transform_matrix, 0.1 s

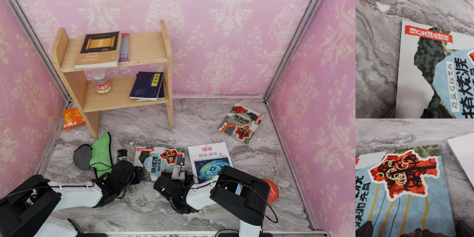R 271 -47 20, 84 6 -55, -3 -99 -17, 84. L 283 129 21, 71 -22 -67, -1 -95 31, 46. Camera -121 -53 877, 63 0 -78, 0 -100 0
right matrix: 0.548 -0.033 0.836 0.271 -0.157 -0.986 0.064 -0.047 0.822 -0.166 -0.545 0.020; gripper: 0.084
left matrix: 0.705 -0.005 0.709 0.283 0.216 -0.951 -0.222 0.129 0.675 0.310 -0.669 0.021; gripper: 0.046

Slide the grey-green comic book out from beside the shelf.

right matrix: 0.587 -0.047 0.809 0.266 -0.123 -0.992 0.031 -0.063 0.800 -0.118 -0.588 0.010
left matrix: 0.738 -0.019 0.675 0.272 0.182 -0.957 -0.227 0.137 0.650 0.290 -0.702 0.013; gripper: 0.045
